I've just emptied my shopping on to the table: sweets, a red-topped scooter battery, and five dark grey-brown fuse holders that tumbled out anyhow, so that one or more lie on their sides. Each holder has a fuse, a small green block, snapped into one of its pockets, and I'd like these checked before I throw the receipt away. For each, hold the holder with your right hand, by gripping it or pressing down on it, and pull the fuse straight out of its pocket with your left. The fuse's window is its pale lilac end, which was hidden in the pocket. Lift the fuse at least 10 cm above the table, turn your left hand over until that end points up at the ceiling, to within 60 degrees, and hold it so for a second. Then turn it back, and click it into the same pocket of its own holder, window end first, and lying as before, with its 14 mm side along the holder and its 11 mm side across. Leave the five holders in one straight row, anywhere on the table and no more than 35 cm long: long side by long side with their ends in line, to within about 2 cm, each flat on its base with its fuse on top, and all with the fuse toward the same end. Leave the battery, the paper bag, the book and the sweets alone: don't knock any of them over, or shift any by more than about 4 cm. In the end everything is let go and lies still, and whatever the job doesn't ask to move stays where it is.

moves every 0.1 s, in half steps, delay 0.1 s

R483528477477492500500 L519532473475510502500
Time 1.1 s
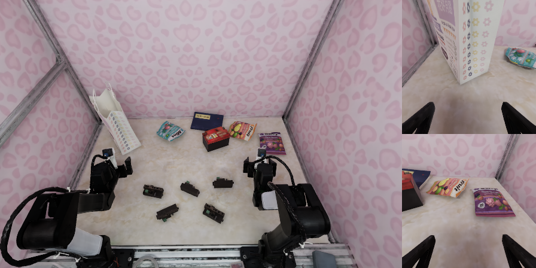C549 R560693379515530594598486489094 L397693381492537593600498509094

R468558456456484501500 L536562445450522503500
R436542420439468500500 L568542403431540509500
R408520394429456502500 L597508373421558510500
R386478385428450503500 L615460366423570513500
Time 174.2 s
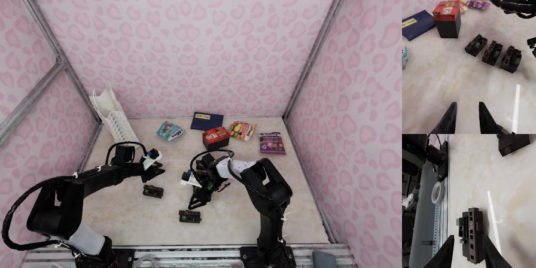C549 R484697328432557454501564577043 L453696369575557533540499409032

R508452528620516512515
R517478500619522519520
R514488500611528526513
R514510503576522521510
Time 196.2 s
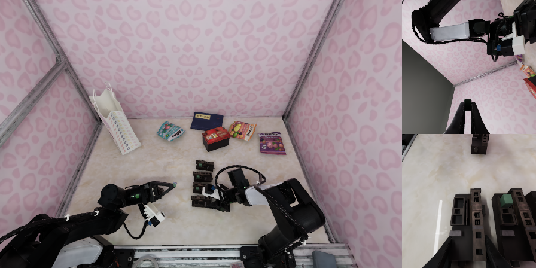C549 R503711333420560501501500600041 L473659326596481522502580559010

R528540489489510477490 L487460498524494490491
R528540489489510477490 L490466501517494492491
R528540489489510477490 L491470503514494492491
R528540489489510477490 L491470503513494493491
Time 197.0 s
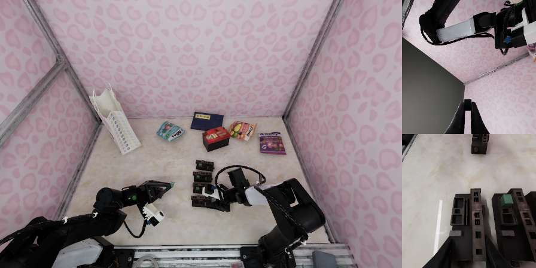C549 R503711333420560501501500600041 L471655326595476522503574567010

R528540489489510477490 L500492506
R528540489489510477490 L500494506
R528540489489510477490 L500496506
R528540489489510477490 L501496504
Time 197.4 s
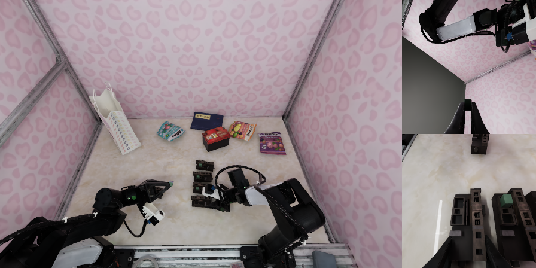C549 R503711333420560501501500600041 L471654326594476523503574567010

R528540489489510477490 L500496503
R528540489489510477490 L500496503
R528540489489510477490
R528540489489510477490
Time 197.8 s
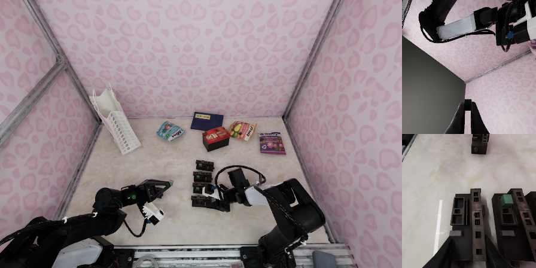C549 R503711333420560501501500600041 L471654326594475523503574567010

R528540489489510477490
R528540489489510477490
R528540489489510477490
R528540489489510477490 L506516506479504504491
R528540489489510477490 L511532511459508506491
R528540489489510477490 L521560524421514510491
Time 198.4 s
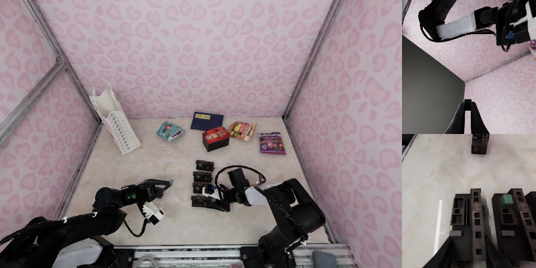C549 R503711333420560501501500600041 L472655328595478524504581559010

R528540489489510477490 L528586532389518512491
R528540489489510477490 L532606530368520516491
R528540489489510477490 L532614525355520518491
R528540489489510477490 L528612512353516518491
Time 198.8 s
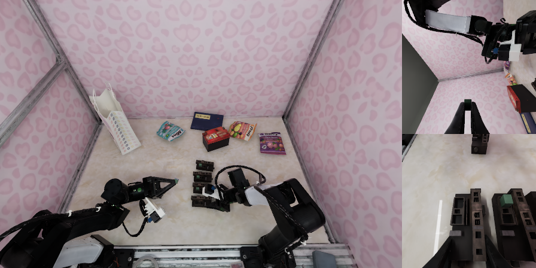C549 R503711333420560501501500600041 L476666335597498526501600505010

R528540489489510477490 L524614505351514516491
R528540489489510477490 L520616492350510518491
R528540489489510477490 L517616483350506518491
R528540489489510477490 L513602479354502516491
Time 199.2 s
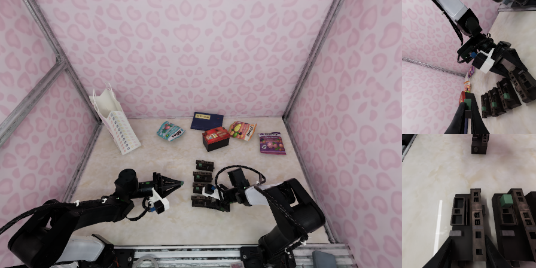C549 R503711333420560501501500600041 L478679338596518521496585447010

R528540489489510477490 L512590478360498513491
R528540489489510477490 L536582476380496511491
R528540489489510477490 L558576474399496508491
R528540489489510477490 L575574469432500505491
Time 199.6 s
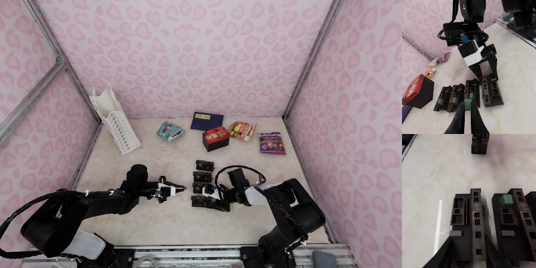C549 R503711333420560501501500600041 L484693338594534508495535406010

R528540489489510477490 L575568474460502502491
R528540489489510477490 L551552481483502500491
R528540489489510477490 L533536488496504499491
R528540489489510477490 L516516493501504496491
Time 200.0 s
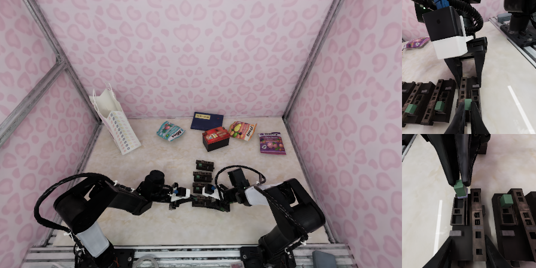C549 R503711333420560501501500600041 L491703335592538502494519402010

R528540489489510477490 L511510492503506497491
R528540489489510477490 L510506487503508497491
R528540489489510477490 L509502486503508497491
R528540489489510477490 L509500486503508497491
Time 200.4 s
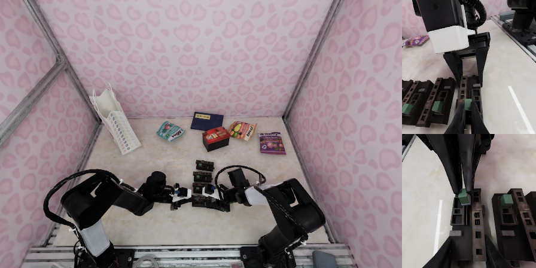C549 R503711333420560501501500600041 L492704336592538503495520402010

R528540489489510477490 L506500486503508497491
R528540489489510477490 L506502486503508497491
R528540489489510477490 L506502486503508497491
R528540489489510477490 L506502486501506499491
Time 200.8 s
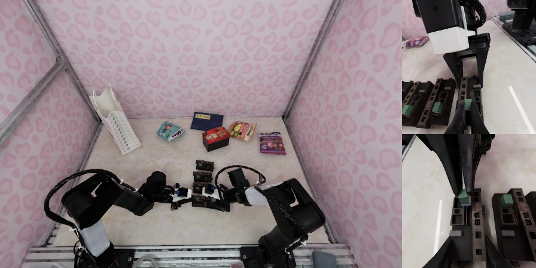C549 R503711333420560501501500600041 L492705336593538503495520402010

R528540489489510477490 L503500489501506499491
R528540489489510477490 L502498490
R528540489489510477490 L499500493
R528540489489510477490 L499500493
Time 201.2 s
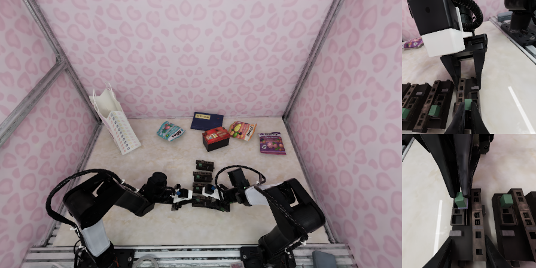C549 R503711333420560501501500600041 L493704335593537501493521402010

R528540489489510477490 L497502494
R528540489489510477490 L499502496
R528540489489510477490 L497502497
R528540489489510477490 L497502497
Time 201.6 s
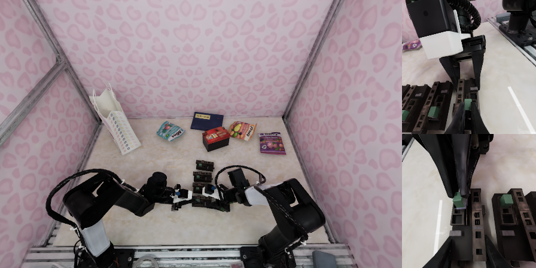C549 R503711333420560501501500600041 L493704334593537501492521403010

R528540489489510477490 L499502499
R528540489489510477490 L499504499
R528540489489510477490 L499504499
R528540489489510477490 L499502499
R528540489489510477490 L499502499
R528540489489510477490 L499502499
R528540489489510477490
R528540489489510477490
R528540489489510477490
R528540489489510477490 L497506500
R528540489489510477490 L497512500
R528540489489510477490 L493516496
R528540489489510477490 L490520496497500503491
R528540489489510477490 L483520491496500504491
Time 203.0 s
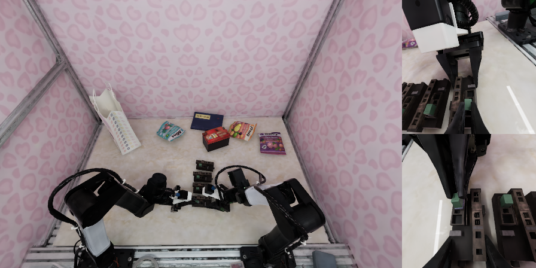C549 R503711333420560501501500600041 L492706333593537500492520402010

R528540489489510477490 L476524490493500507491
R528540489489510477490 L473532481486500511491
R528540489489510477490 L471538473479500518491
R528540489489510477490 L468542470471500525491
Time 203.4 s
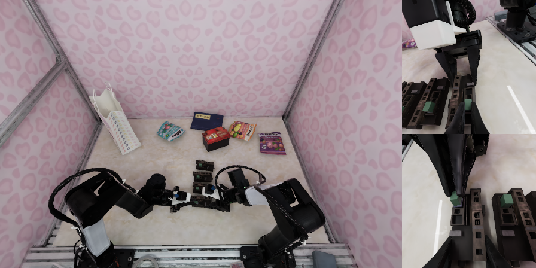C549 R503711333420560501501500600041 L491706333593537500492521403010

R528540489489512477490 L464548466466498533491
R531542492489512477490 L464552468460498539491
R534542495489514477490 L465554470457496542491
R533542496489514477490 L465556473457496545491
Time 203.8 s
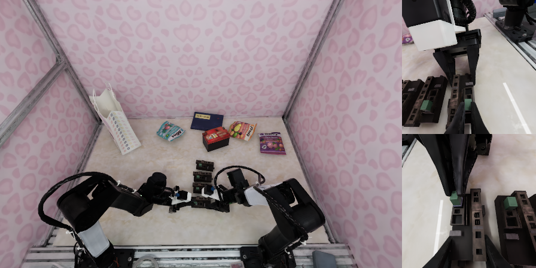C549 R502711332420559500500500600041 L491706332590544497490515402010

R533540496489514477490 L465556473457496545491
R534540495489514477490 L466558477461494543491
R534540495489514477490 L469560480465492542491
R533540496489514477490 L472560485473492538491
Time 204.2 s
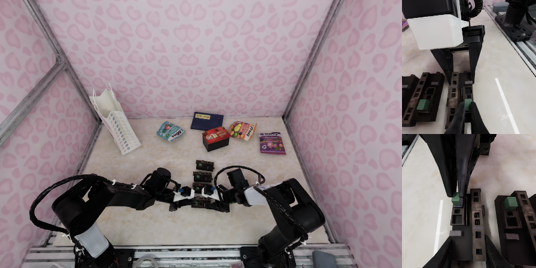C549 R502711332420560500500500600041 L491707333585552492488503401010

R533540496489514477490 L475560494477490534491
R533540496489514477490 L470568490478490535491
R533540496489514477490 L468576487478488535491
R533540496489514477490 L469570485480490531491
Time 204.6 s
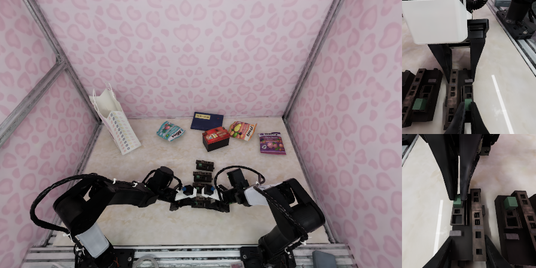C549 R502711332420560500500500600041 L492708333583555491489500401010

R533540496489514477490 L468570487480490531491
R533540496489514477490 L468568484480490531491
R533540496489514477490 L468568484480490531491
R533540496489514477490 L468568484480490531491
R533540496489514477490 L468568484480490531491
R533540496489514477490 L468568484480490531491
R533540496489514477490 L468568484480490531491
R531540492489514477490 L479542490487494518491
R530540488489514477490 L490516496496498507491
R523530495493512482507 L494508500499498504491
R516518502496512487500 L499500501499498501491
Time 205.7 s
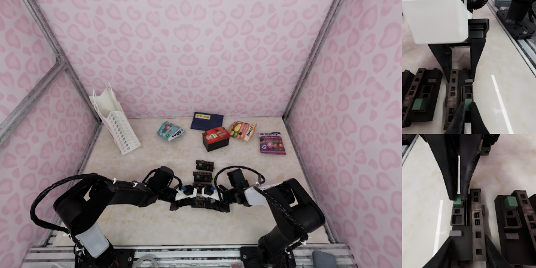C549 R502711332420559500500499600041 L492708333583555491489500401010

R508506506500508492514 L497500500499498501523
R503494511503508497511 L497498500499498501523
R500484511504506499506 L479488487494502506518
R498476516506506497500 L461476474490506507500
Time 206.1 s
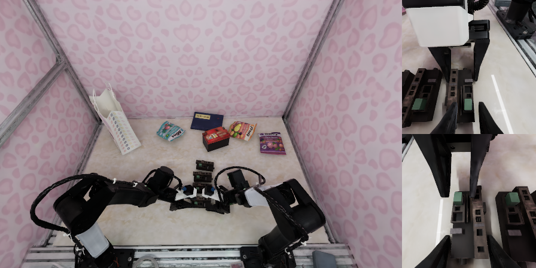C549 R503712331421561501502501600052 L491708332582556490488499401031

R500460514506504497500 L431456458490504507500
R497442517507504499500 L410440448490502504500
R498424516501506499500 L384456415489496505500
R501414513496508496500 L370476389486494508500
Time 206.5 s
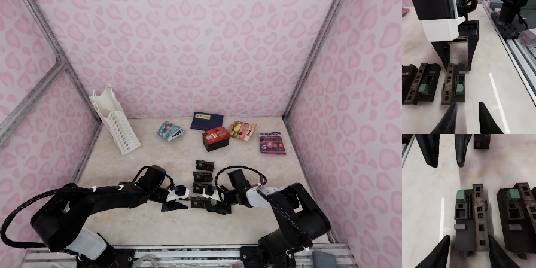C549 R504708331423563501504503600052 L480699327582556492490500400031

R481402532503514500500 L369494376484492507500
R460396547511518503500 L380496385486492505500
R409412561517520509506 L416494428491492503500
R366428566520522512506 L447496460494492500500
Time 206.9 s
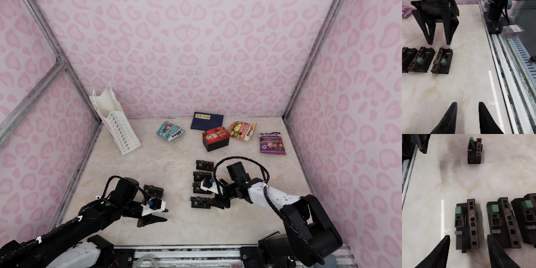C549 R497697334424565504508504600056 L460695313583556501499504400031

R335448565517522512509 L475502474492498500500
R322456569515524513506 L488510479489500503500
R315448574517524514508 L493506482490502501500
R311440572518522519506 L496504484492502500500
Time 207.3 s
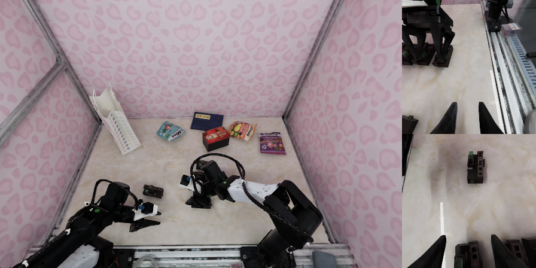C549 R475700336427568505511505599065 L458695312582557502500502400031

R321442568518520521507 L496502487492502500500
R334450558519516523505 L497502489493502498500
R376462542517510520500 L497500491
R409466530515504519500 L500498494
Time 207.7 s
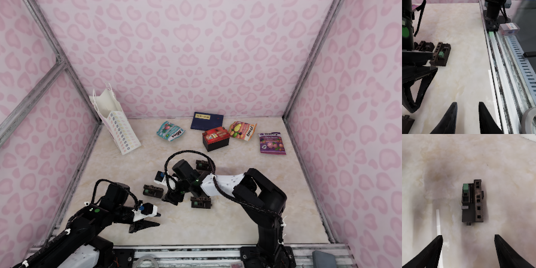C549 R452703340427568509515503599072 L458696311583556499499500400031

R440456525514502520500
R453444526515502521500
R456434526517502523500
R456432526517502523500
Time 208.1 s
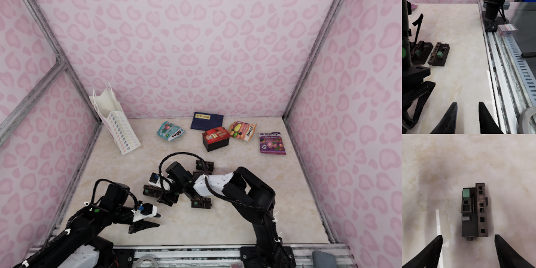C549 R450705340428569508515504599072 L458696310583556499499499400031

R456432526517502523500
R456432526517502523500
R461440523514502520500
R474456517511502514500
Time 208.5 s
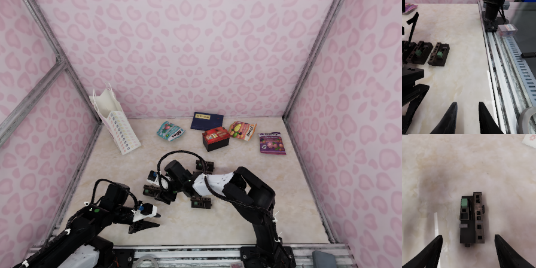C549 R446699343424564512515500599072 L458696310583556499499499400031

R486474508507502510500
R494484506504500504500
R499490501
R500492500
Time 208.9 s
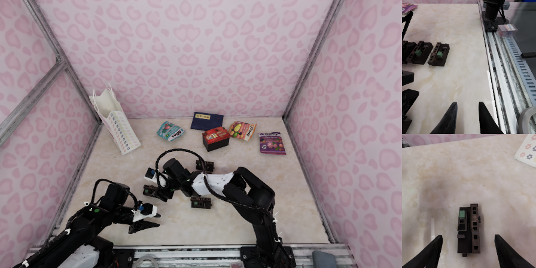C549 R445698344422562513516499599072 L458696310583556499499499400031

R500494500
R500494500
R500494500
R500494500
R501496499
R501496499
R503498500
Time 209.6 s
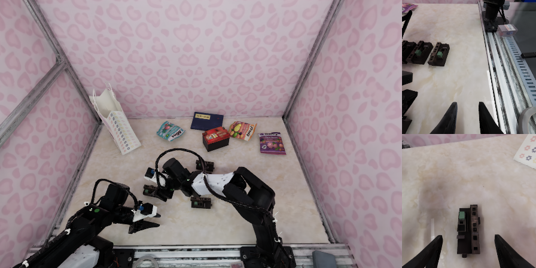C549 R445697344422561514516498599073 L458696310583556499499499400031

R503498500
hold
hold
hold
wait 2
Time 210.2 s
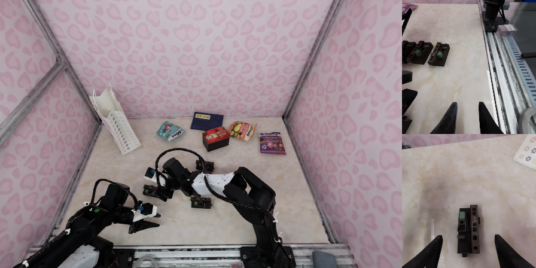C549 R445697344422561514516498599073 L458696310583556499499499400031

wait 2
R496502501503500506500
R489504503504498510500
R490528504503498511500
R494556500501498510500
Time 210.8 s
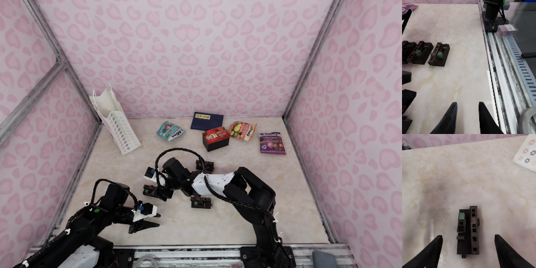C549 R444695344420559515516496599073 L458696311583556499499499400031

R503584494497498503500
R507604490494498497500
R511596489493500493500
R513578490493500493500
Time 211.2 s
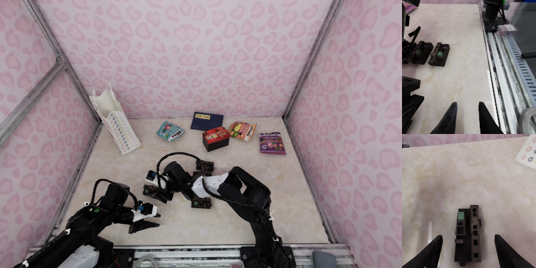C549 R444704344420558514515497599073 L458696311583556499499499400031

R511554492494500494500
R510546493496500496500
R510544493496500496500
R510544493496500496500
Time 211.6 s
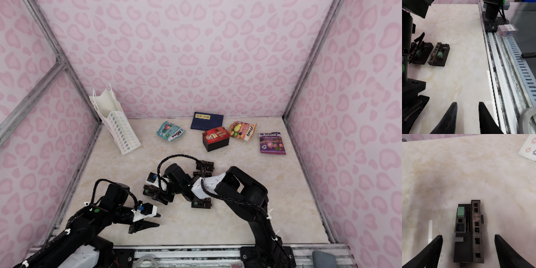C549 R444705344420558514515497599073 L458696311583556499499499400031

R510546493494500494500
R511546492494500494500
R510542493494500494500
R507526496
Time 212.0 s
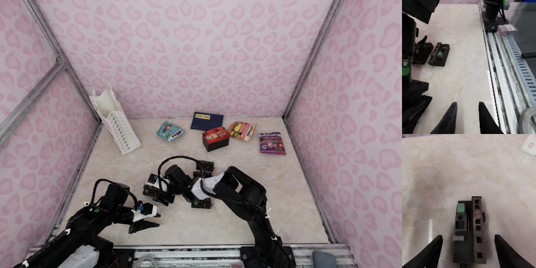C549 R446711342422561513515499599073 L458696311583556499499499400031

R500506500
R499496501
R499496501
hold
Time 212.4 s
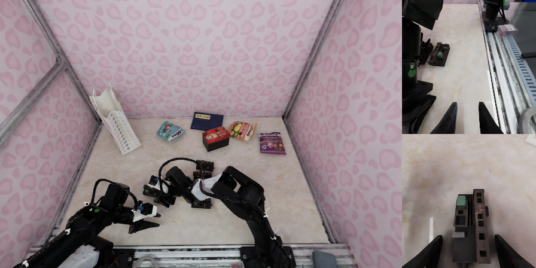C549 R445711343422561513515498599073 L458696311583556499499499400031

hold
hold
hold
R500500500500500500460
R500500500500500500460
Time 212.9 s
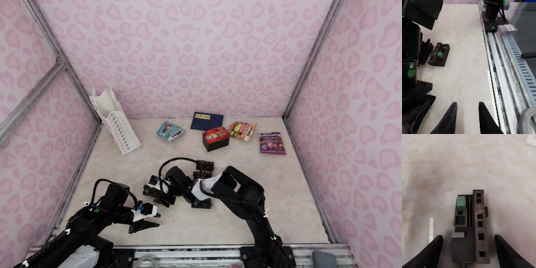C549 R445711343421561513515499599054 L458696311583556499499499400031

R501500499500500500460
R501500499500500500460
R500500500500500500460
R501500499500500500460
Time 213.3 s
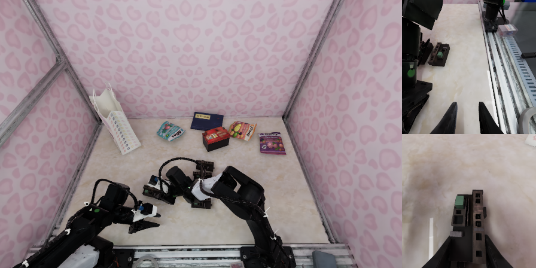C549 R445711343421560513515498599042 L458696311583556499499499400031

hold
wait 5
R507482493494500494490
R514462486492498489490
R519430482494494491490
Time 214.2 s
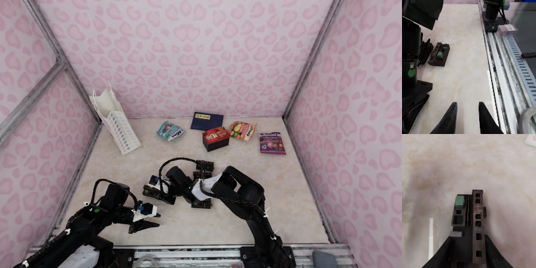C549 R446711342422562512515499599042 L458696311583556499499499400031

R519400482499492499490
R547400471504488507490
R580414462508486511490
R627452441506484506490
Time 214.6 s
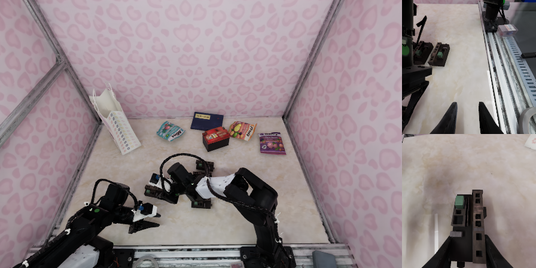C549 R454699338422562509512501599042 L458696311583556499499499400031

R650480427503482500490
R654486420501478499490
R653484416500476500490
R637480426504478504490 L514494520503494500500
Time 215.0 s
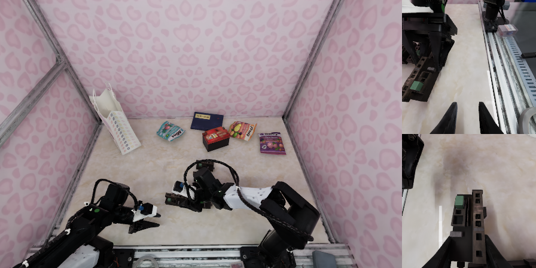C549 R481698327423564505507501600042 L458696311583556499499499400031

R628484431506480506490 L528486540507490499500
R591504453508486509490 L568474556509492497500
R561524474511490509490 L601464567507496496500
R531540481501492501490 L626458573507500496500
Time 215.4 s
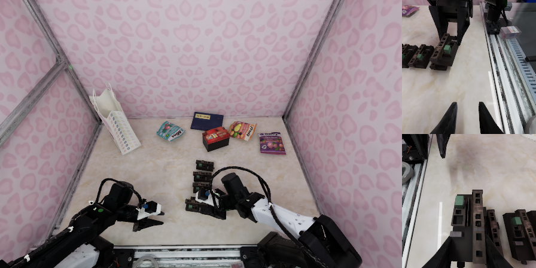C549 R501700320422562506506498600042 L468696313581558495496496400031

R514538489496496499490 L637448581511500492500
R497512497 L625458568513500490500
R493500501501496504490 L608470551511500492500
R491492503503496506490 L569484531509500494500
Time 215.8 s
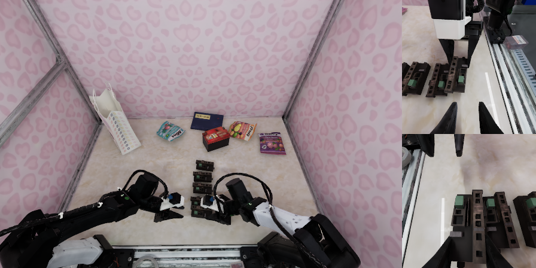C549 R502705319423564504506500600042 L484695319581558491492496400031

R493492501503496506490 L541488516507502496500
R494492500501496504490 L522484514507500496500
R496494499 L520480514507498496500
R496494499 L518480516507498496500
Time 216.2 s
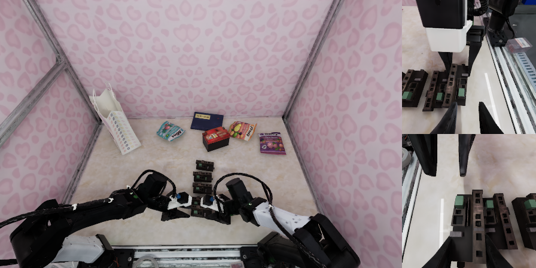C549 R502704319422563505505499600042 L487696318580559490491496401031

R494496500 L517480517506498494500
R496496501 L517480520507498493500
R497496503 L517480520509498494500
R499496501 L514482517507498496500
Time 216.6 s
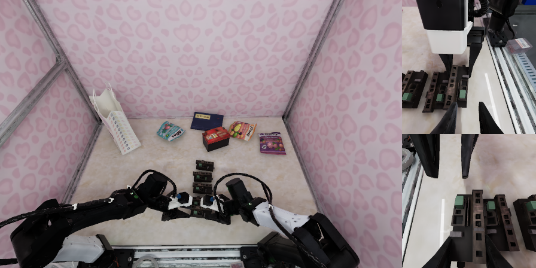C549 R502704319422562504504499600042 L488695319581558491491497400031

R497496503 L510488510
R497496503 L504496504
R499496504
R500496503
